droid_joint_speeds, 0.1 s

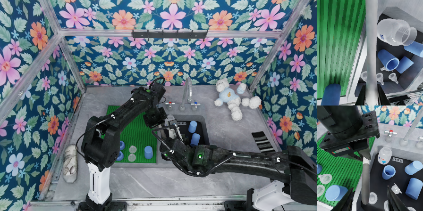R joints 69 88 62 -20 43 37, 248 25 191, 80 23 -55, 28 -96 0, 51. L joints -30 111 97 -64 14 -49, 341 66 140, 4 -30 -95, 30 -91 29, 17. Camera -116 86 856, 63 -2 -77, -1 -100 1

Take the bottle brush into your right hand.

[0.00, 0.01, 0.01, -0.01, 0.00, 0.00, 0.48, 0.01, 0.01, 0.07, -0.05, 0.02, 0.01, 0.97]
